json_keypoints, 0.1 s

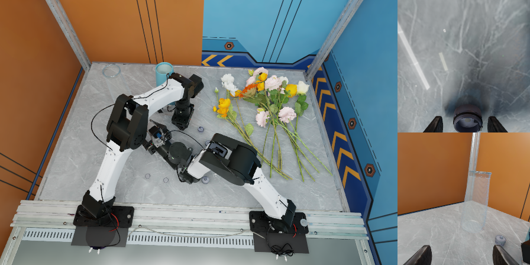R 295 183 126, 68 72 15, 71 -70 11, 59. L 383 52 20, -1 1 -100, 97 -25 -1, 43. Camera -139 -12 837, 51 0 -86, 3 -100 2
{"right": {"points": [213.3, 97.2, 107.5, 267.0, 210.8, 121.4, 323.1, 155.4, 130.4]}, "left": {"points": [384.9, 50.6, 140.1, 414.1, 43.9, 19.7, 352.8, 59.7, 20.6]}}

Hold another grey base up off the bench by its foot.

{"right": {"points": [213.3, 97.3, 107.3, 266.9, 210.9, 121.6, 323.2, 155.3, 130.5]}, "left": {"points": [386.1, 49.8, 141.3, 417.0, 43.0, 21.3, 355.3, 58.3, 21.4]}}
